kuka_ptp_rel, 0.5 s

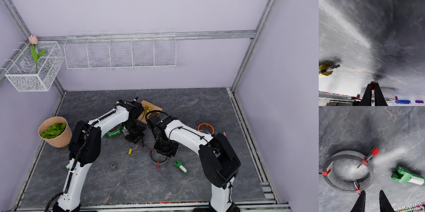R joints 39 107 79 -65 0 62, 256 -99 61, -5 -3 -100, -41 -91 4, 22. L joints -31 135 111 -72 24 -80, 336 28 23, -30 -31 -90, 78 -63 -4, 7. Camera -106 -60 888, 63 -1 -78, -2 -100 -1

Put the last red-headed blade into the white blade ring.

R: PTP_REL {A1 0.37, A2 -0.81, A3 -0.81, A4 -0.32, A5 0.12, A6 3.27}
R: GRIP(22.4)
L: PTP_REL {A1 0.04, A2 0.23, A3 0.16, A4 -0.04, A5 0.00, A6 -0.23}
L: GRIP(0.0)
